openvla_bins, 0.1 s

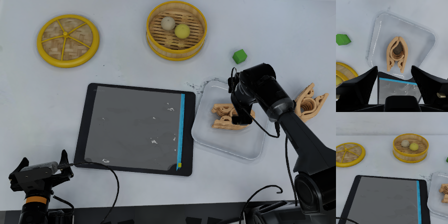R 196 -17 858, -5 27 96, 4 96 -26, 86. L -336 128 799, -16 -67 72, -98 19 -4, 100. Camera 901, 5 -35 -94

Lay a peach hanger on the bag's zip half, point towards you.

126 128 130 126 129 130 220 128 128 128 128 128 128 255
